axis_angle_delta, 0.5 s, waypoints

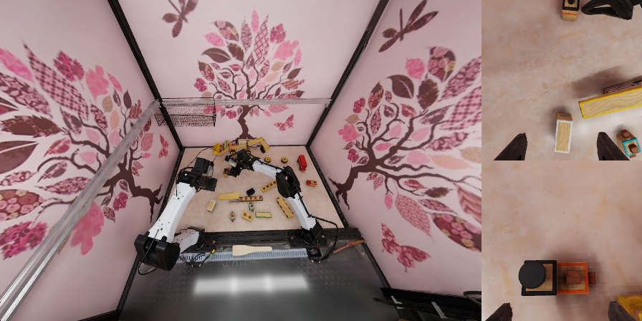R 447 128 66, 26 66 -71, 93 -36 0, 75. L 252 236 199, 41 -11 -91, -26 -97 0, 54. Camera -140 80 871, 64 -3 -77, -4 -100 0

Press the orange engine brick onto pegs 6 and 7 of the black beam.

right position: 0.9 3.1 -2.7; rotation: 0.35 0.93 -0.07 0.4; gripper: 7.6
left position: 0.1 0.0 0.3; rotation: -0.26 -0.97 -0.01 0.4; gripper: 5.4
